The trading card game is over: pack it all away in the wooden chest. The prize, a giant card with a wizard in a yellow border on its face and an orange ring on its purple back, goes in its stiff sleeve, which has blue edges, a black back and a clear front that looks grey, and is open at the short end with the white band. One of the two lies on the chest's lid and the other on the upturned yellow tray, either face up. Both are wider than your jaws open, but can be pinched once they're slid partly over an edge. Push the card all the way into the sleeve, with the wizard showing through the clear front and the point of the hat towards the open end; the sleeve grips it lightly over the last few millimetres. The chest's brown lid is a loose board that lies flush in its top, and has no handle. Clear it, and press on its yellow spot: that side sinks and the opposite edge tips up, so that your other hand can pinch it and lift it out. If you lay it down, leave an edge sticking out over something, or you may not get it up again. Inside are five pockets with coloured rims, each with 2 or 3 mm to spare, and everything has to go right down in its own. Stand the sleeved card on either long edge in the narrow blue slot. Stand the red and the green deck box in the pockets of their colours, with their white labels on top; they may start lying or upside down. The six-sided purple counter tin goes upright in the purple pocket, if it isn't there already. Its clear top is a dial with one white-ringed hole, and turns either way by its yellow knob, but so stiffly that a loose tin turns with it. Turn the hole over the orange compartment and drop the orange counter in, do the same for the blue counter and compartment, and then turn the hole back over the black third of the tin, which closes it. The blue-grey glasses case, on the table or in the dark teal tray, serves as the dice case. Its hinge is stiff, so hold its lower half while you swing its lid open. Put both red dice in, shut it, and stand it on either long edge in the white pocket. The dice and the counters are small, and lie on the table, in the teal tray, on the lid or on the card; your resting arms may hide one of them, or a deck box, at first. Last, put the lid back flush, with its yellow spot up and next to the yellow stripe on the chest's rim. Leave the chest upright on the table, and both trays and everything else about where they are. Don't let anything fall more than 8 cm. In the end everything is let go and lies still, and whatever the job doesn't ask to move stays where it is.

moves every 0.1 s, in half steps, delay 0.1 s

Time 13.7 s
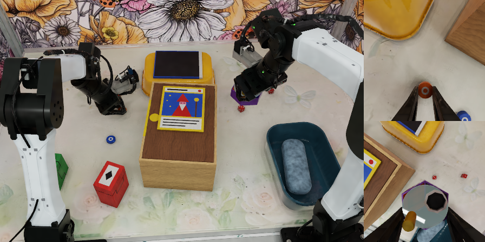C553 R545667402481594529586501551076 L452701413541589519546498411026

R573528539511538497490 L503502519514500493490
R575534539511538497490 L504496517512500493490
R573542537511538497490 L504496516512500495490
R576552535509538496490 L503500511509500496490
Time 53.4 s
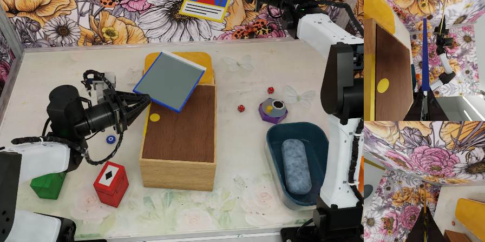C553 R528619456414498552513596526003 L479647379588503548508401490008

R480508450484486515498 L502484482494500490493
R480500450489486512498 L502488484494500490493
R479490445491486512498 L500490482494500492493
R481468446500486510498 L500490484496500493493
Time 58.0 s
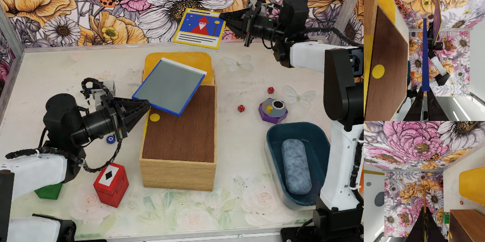C553 R523635442409501542501600499003 L479646375588501548501400500008

R480524481508502502498
R480516481508500502498
R483510485508498502498
R490504489510500502498
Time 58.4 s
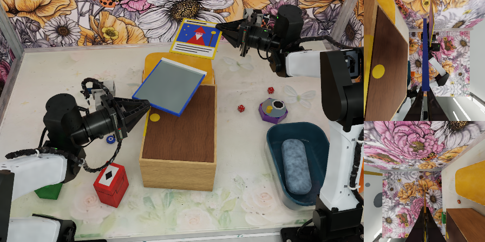C553 R520641439410501543501600499003 L479646375588501548501400500008

R490510489508500502498
R490510491
R491508496
R494506499504498501498
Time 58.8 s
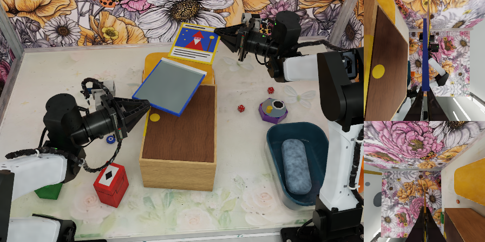C553 R519644438410500543500600500003 L479646375588501548501400500008

R497508497
R497508497
R497510497502498500498
R495510497
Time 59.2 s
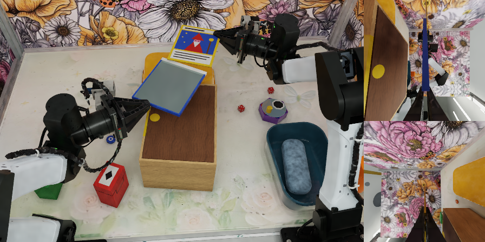C553 R519646438410501543500600499003 L479646375588501548501400500008

R497506497
R497502497
R495500497
R495500497
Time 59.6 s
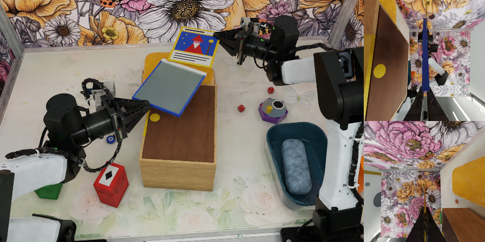C553 R519647438410501543500600499003 L479647375588501548501400501008

R497498497
R495500497
R497500497
R497500497
R497500497
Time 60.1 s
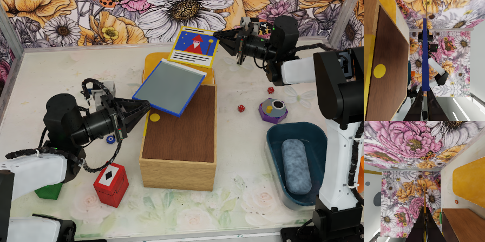C553 R519647438410500543500600500003 L479647375588501548501400501008

R497502497
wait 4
R500504498
R500506498
R500508498
R500510500
R500510500
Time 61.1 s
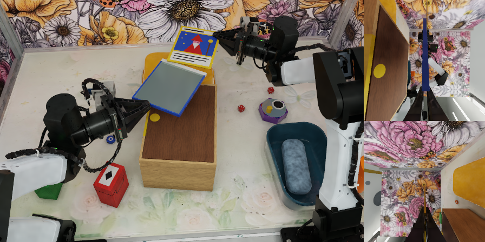C553 R519647437409499543500600501003 L479647375588501548501400501008

R500510500
R500508500
R500508500
R500508500
R500508500
R500508500
R500508500
R500508500
R500508500
R500506500
